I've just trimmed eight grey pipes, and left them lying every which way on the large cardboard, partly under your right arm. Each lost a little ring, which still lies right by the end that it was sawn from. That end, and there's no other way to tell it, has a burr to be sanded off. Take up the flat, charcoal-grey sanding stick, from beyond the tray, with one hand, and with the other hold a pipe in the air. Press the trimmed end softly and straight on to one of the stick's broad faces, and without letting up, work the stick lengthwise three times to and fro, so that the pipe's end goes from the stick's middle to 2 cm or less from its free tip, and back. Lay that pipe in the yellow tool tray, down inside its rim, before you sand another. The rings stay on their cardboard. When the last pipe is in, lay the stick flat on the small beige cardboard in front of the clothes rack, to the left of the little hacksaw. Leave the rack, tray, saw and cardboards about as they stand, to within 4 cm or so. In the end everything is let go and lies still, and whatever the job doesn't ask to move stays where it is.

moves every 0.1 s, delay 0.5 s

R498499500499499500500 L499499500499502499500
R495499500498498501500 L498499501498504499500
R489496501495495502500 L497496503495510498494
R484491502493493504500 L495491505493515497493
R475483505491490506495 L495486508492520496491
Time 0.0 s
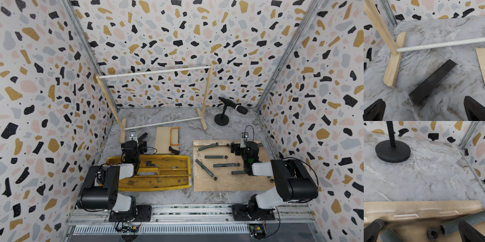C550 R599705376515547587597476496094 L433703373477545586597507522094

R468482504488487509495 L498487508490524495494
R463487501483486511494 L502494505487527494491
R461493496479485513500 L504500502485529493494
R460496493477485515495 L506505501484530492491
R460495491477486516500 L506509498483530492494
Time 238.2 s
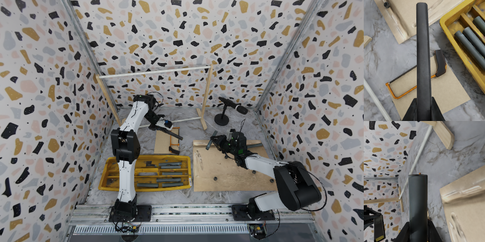C550 R548692374442543569548587487018 L479684379554583488455517413014

R491464511516508506490 L517507498500505500490
R492467510514507506490 L516507497499505500490
R495468510513507506490 L514506498500504500490
R498469510512507505490 L510506499499503500490
R498471508511506505490 L508506499
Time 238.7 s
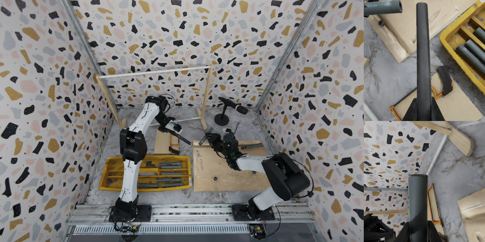C550 R540689379448530580541591492018 L491685376552584482445517418014

R498472506510505504490 L508506499499503500490
R497474504510504504490 L509506499499503500490
R496476503509503504490 L509506499499503500490
R499476504509503504490 L507505499
R501478505508503503490 L505505500
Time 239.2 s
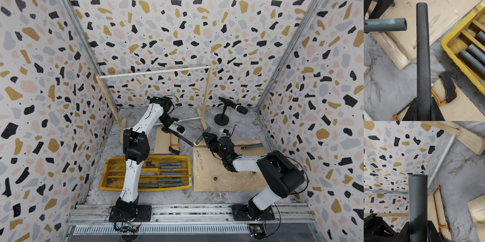C550 R536688379451525583539592496018 L496686375551584480441517421014

R503478506508503503490 L504504500
R502478506508503503490 L503504501
R502478506508503503490 L503504501
R502478506508503503490 L503505501
R501480505507502503490 L503504500
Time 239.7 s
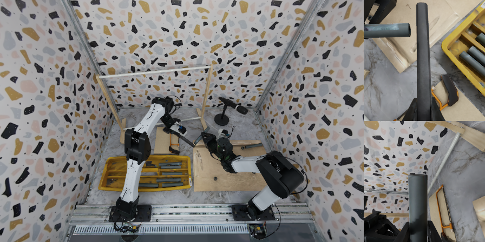C550 R534687378451522584538593497018 L498686374551584479440517422014

R500484504505502502490 L502503499
R500488503504501501490
R499491503
R499492502
R498493502
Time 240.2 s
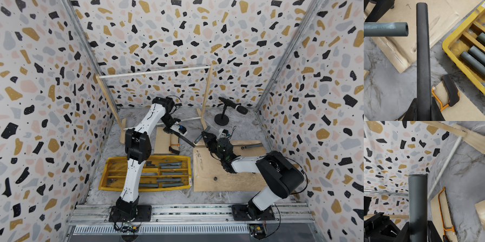C550 R535685379453520586537593499018 L498687375551584479439517422014

R499495501
R499497500
hold
hold
R498500497 L507499495501502500490
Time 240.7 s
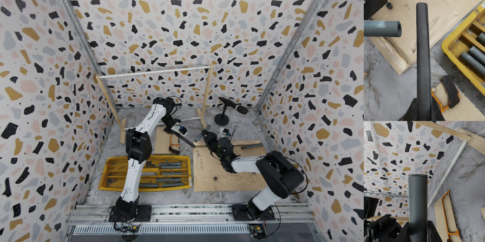C550 R535683380454516587535594502018 L499688374550584478439516423014

R496500496 L514499491501504500490
R493502492 L523499484500507500490
R491503490 L528499479500509500490
R490504488 L525499481501508500490
R491505487 L520500484500506500490
R495506489 L510500491500503500490
R495508488 L505500498
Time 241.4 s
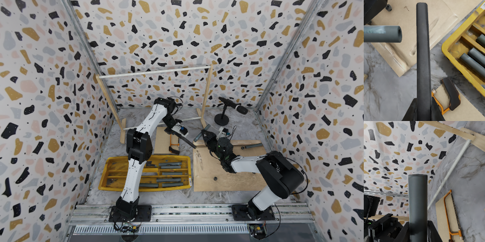C550 R534682379453515587536593503018 L501688373550584477437516424014

R496510490 L497500506501498499490
R497510491497498500490 L492500511502496498490
R497511492497497500490 L481500520502493498490
R497511492497497500490 L471500527502490498490
R498511492497497500490 L463499532502487498490
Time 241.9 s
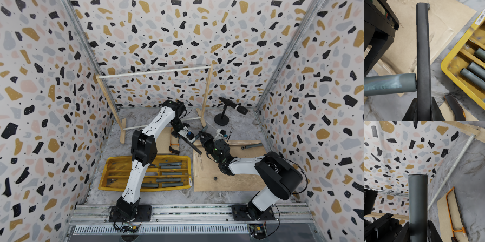C550 R530681376455514588536593504018 L509688366546584471430515431014

R498511493497497500490 L462499531502487499490
R498510494497497500490 L471499524502490499490
R497507496498497500490 L480499518502492499490
R497506497498498500490 L490499513502495498490
R498505497 L496499510503496498490
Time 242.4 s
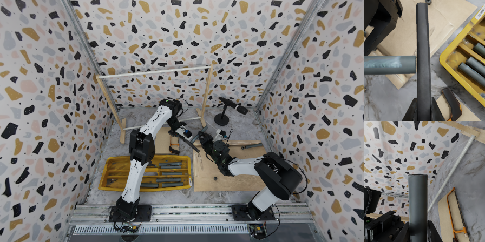C550 R529681376456513589536593504018 L503688370548584474434515426014

R498504498 L505499505503499498490
R498504498 L513499501503501498490
R498503499 L525499493503504498490
R498503499 L535499486503507498490
R498502499 L534498487502507498490
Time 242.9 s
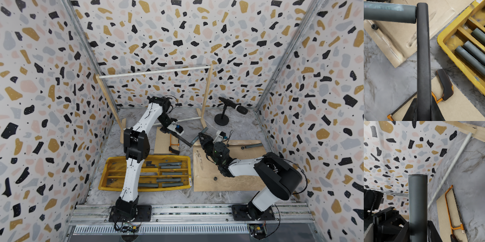C550 R529682374455514588535593503018 L493688375550584478441514421014

L535497485502507497490
L534496484502506497490
L527497490502504496490
L525497491502503496490
L523496493502503496490
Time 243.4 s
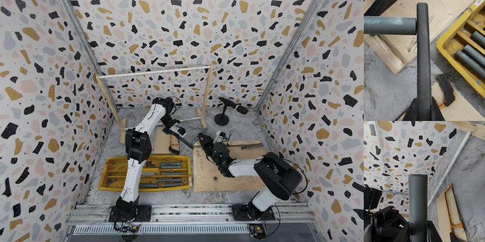C550 R529683374454515588535594503018 L499688372548584475435514425014

L518496497502501496490
L515496501502500495490
L506496509502497495490
L499496516503494495490
L487496525503490495490
